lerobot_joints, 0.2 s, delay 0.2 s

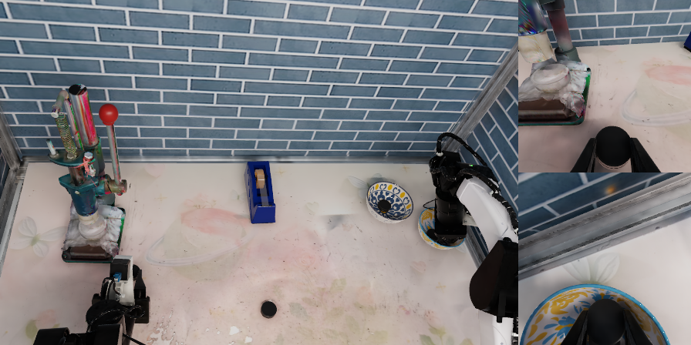R joints -10 146 132 -74 28 98, 476 -474 47, -5 -47 -88, -94 31 -11, 33. L joints 0 109 20 71 6 2, 401 288 53, 95 -11 -30, -11 -99 0, 33. Camera 3 194 888, 61 -19 -77, -12 -98 14
{"right_j1.pos": -9.8, "right_j2.pos": 145.7, "right_j3.pos": 132.3, "right_j4.pos": -73.8, "right_j5.pos": 27.9, "right_j6.pos": 98.4, "right_grip.pos": 34, "left_j1.pos": 0.1, "left_j2.pos": 108.9, "left_j3.pos": 20.3, "left_j4.pos": 71.4, "left_j5.pos": 6.3, "left_j6.pos": 1.7, "left_grip.pos": 34}

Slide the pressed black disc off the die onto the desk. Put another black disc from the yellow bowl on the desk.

{"right_j1.pos": -6.5, "right_j2.pos": 133.6, "right_j3.pos": 123.0, "right_j4.pos": -69.5, "right_j5.pos": 29.4, "right_j6.pos": 93.1, "right_grip.pos": 21, "left_j1.pos": -22.4, "left_j2.pos": 105.2, "left_j3.pos": 22.5, "left_j4.pos": 62.7, "left_j5.pos": -6.8, "left_j6.pos": -2.2, "left_grip.pos": 20}
